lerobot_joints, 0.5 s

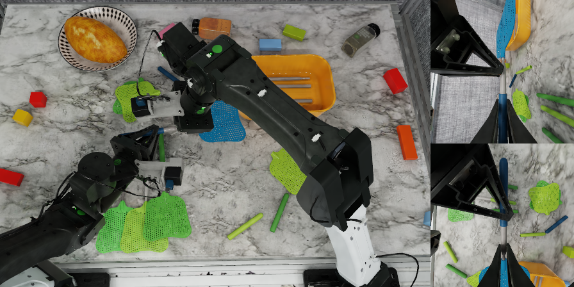R joints 42 126 122 -74 -17 -55, 317 51 151, -5 34 -94, 99 16 0, 8. L joints -34 76 16 45 -3 77, 306 108 138, 83 -50 -26, -33 -4 -94, 12. Camera 6 -4 850, 36 -2 -93, -2 -100 2
{"right_j1.pos": 41.8, "right_j2.pos": 125.9, "right_j3.pos": 122.2, "right_j4.pos": -74.1, "right_j5.pos": -17.2, "right_j6.pos": -55.2, "right_grip.pos": 9, "left_j1.pos": -33.7, "left_j2.pos": 75.9, "left_j3.pos": 15.9, "left_j4.pos": 44.8, "left_j5.pos": -2.7, "left_j6.pos": 77.1, "left_grip.pos": 13}

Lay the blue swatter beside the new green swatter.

{"right_j1.pos": 42.2, "right_j2.pos": 126.1, "right_j3.pos": 121.0, "right_j4.pos": -72.7, "right_j5.pos": -16.9, "right_j6.pos": -53.8, "right_grip.pos": 0, "left_j1.pos": -33.9, "left_j2.pos": 75.9, "left_j3.pos": 15.9, "left_j4.pos": 45.1, "left_j5.pos": -3.4, "left_j6.pos": 77.0, "left_grip.pos": 0}
